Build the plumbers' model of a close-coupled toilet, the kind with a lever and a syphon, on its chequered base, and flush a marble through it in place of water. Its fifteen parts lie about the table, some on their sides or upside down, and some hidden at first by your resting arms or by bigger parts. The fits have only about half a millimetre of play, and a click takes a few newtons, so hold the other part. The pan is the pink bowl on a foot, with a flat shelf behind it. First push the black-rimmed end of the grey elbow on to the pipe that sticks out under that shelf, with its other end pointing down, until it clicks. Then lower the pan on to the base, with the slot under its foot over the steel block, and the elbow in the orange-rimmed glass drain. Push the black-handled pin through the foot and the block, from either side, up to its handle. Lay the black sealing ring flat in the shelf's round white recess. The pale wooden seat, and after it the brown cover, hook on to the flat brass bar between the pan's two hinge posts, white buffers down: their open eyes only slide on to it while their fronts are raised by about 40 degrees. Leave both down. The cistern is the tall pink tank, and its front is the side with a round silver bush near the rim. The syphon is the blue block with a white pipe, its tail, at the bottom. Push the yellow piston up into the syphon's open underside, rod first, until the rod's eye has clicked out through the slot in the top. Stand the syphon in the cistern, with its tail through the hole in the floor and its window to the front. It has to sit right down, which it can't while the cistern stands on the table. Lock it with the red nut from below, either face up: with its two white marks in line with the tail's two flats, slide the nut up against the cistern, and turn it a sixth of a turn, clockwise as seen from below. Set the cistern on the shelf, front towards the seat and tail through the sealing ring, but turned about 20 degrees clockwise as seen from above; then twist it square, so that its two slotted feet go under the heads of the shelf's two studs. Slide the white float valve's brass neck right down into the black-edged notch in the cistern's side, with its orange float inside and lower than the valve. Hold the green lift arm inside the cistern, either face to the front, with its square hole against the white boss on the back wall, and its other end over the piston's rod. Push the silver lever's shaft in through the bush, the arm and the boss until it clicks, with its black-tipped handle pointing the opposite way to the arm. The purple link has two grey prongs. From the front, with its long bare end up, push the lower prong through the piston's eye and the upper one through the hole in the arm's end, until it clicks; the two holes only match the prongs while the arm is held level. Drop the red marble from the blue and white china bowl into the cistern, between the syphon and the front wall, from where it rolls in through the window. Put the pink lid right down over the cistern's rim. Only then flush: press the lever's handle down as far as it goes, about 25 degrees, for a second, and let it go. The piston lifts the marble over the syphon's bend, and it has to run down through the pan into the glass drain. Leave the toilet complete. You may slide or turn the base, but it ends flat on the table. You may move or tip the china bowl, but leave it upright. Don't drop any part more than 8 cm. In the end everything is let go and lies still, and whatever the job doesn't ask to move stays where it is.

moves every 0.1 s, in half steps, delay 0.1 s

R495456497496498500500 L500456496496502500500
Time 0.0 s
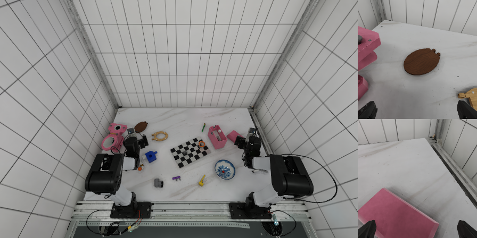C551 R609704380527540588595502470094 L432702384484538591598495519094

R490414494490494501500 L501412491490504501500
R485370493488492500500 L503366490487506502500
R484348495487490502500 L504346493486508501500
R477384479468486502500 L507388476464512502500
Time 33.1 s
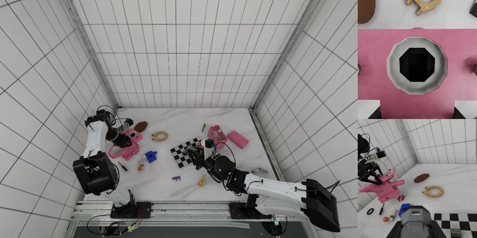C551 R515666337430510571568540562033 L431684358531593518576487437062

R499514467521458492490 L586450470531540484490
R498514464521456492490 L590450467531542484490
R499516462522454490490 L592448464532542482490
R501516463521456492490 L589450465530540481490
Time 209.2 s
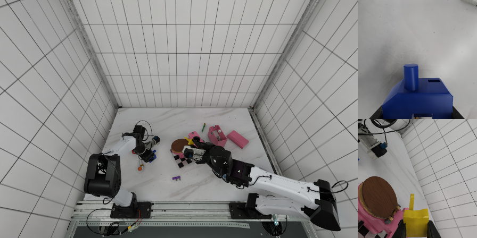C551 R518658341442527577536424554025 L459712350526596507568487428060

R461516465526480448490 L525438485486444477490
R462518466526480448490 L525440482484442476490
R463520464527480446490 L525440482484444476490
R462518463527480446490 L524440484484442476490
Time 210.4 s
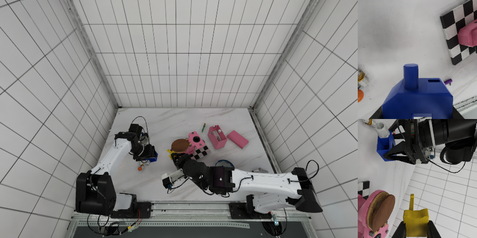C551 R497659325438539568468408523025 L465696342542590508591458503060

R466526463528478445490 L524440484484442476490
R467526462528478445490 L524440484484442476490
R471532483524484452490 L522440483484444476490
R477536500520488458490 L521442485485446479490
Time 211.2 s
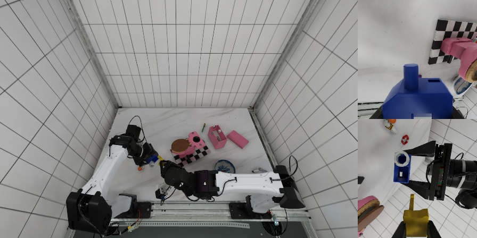C551 R486662320440547565440420502025 L468687337549586516571451551060

R507514504505500487490 L513460494497474486490
R508516502505500487490 L510462495496476488490
R508518502504500486490 L509464496496476488490
R508516502503500488490 L510460495496474488490
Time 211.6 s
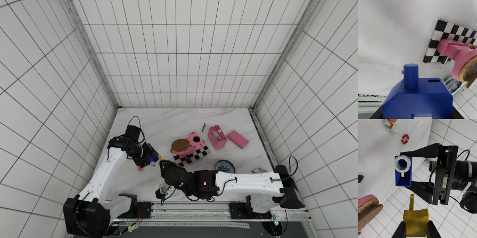C551 R486662320441547565438421501025 L469684336550585518561451562060

R505512503502500492490 L511458493498474487490
R503506502 L510460495500478488490
L508466498501484491490
L504472500502490492490
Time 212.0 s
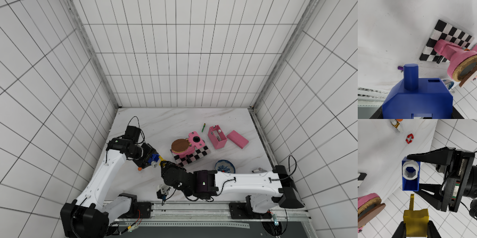C551 R487664320442549566435424499025 L470682334550584520553452570060

L503474502504494493490
L503476502506498494490
L505476503506498494490
L503478502507498497490
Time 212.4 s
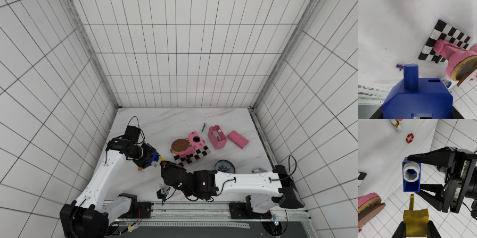C551 R487664320443549566435424499025 L470681334551584521550452572060

L503486502
L500494500
hold
hold
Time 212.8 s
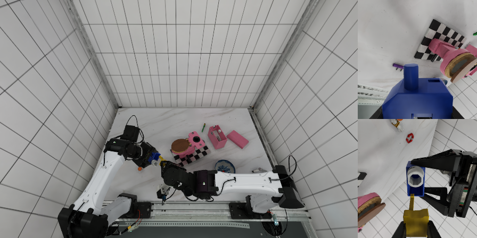C551 R487664320443549566435424499025 L470679335552582524549449571060

hold
R500502504496496500490
R499502509494490499490
R497502510492488498490
R495500504494486499490
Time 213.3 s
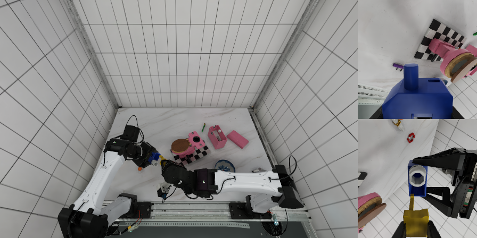C551 R487664322443550565434424500025 L470679335552582524549449571060

R491498495495488501490
R492498493495490501490
R492498493496492502490
R491498495496492502490
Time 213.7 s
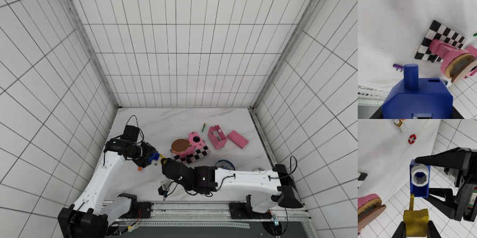C551 R487665324442551563434425500025 L470679335551583524549450571060

R489500498497494501490
R487502502497494501490
R483504506499494502490 L504498498
R479506508498494503490 L505498499
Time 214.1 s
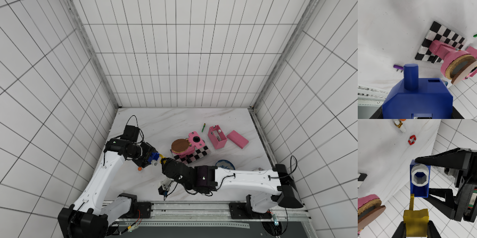C551 R487665324441551563434425499025 L470679335550583524549450571060

R475510511498494503490 L505498499
R472514511498496503490 L505498496
R471514513 L507498492498504496490
R470514515 L509496489497504493490
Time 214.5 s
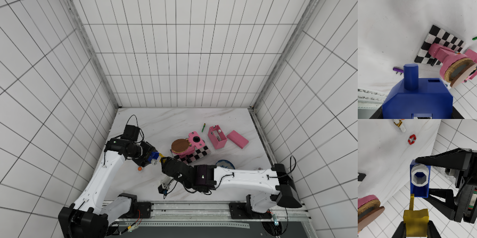C551 R486666325441551563434425499025 L469680336548584526549450571060

R468514518496496502490 L512494488498506492490
R467516520496496502490 L514494485496506491490
R468518518497494501490 L517492483495508490490
R469520516497494501490 L522492478494510487490
